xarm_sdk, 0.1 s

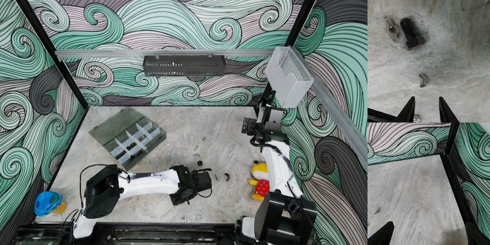R 400 -400 245, 76 -15 -64, -20 -98 0, 92. L 155 -65 50, 16 6 -99, 41 -91 1, 31. Camera -109 -85 866, 64 1 -76, 1 -100 -1
right.set_servo_cartesian([400.0, -399.6, 244.7, -179.7, -50.5, -11.6])
right.set_gripper_position(850)
left.set_servo_cartesian([155.0, -64.9, 50.5, 179.7, -9.7, 24.1])
left.set_gripper_position(288)

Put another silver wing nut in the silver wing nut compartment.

right.set_servo_cartesian([399.9, -399.5, 244.7, -179.7, -50.5, -11.6])
left.set_servo_cartesian([155.1, -62.8, 48.3, 180.1, -9.6, 24.2])
left.set_gripper_position(280)
